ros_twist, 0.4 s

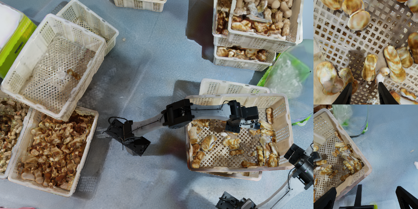R 279 -362 679, 46 -2 -89, -3 -100 1, 95. L 320 -82 409, 8 -16 -98, -94 -33 -2, 42. Camera -241 -17 2209, 24 16 -96, 56 -83 0

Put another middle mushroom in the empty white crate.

right_twist: {linear: {x: 0.000, y: 0.000, z: 0.000}, angular: {x: 0.00, y: 0.00, z: 0.00}}
right_gripper: {position: 0.095}
left_twist: {linear: {x: -0.001, y: 0.001, z: -0.007}, angular: {x: 0.00, y: 0.01, z: 0.00}}
left_gripper: {position: 0.042}
